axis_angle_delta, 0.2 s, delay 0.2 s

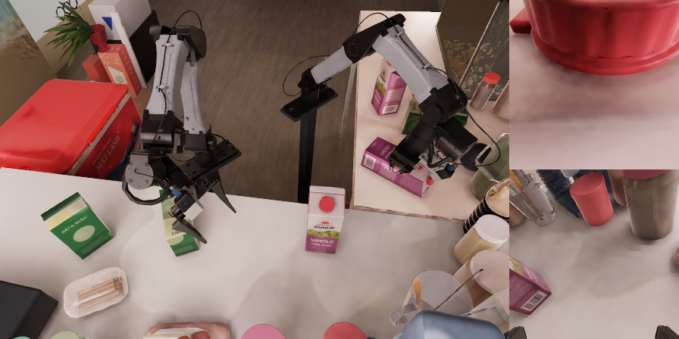R 307 -351 178, 85 20 -48, 3 -94 -33, 87. L 403 188 42, -18 -3 -98, 17 -99 0, 70. Camera 667 -466 781, -54 34 -77, 61 79 -8

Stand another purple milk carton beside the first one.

right position: -3.4 -4.6 0.2; rotation: 0.27 0.63 -0.73 15.8; gripper: 8.6
left position: 0.0 -0.1 4.6; rotation: 0.08 -0.89 -0.44 0.9; gripper: 3.0
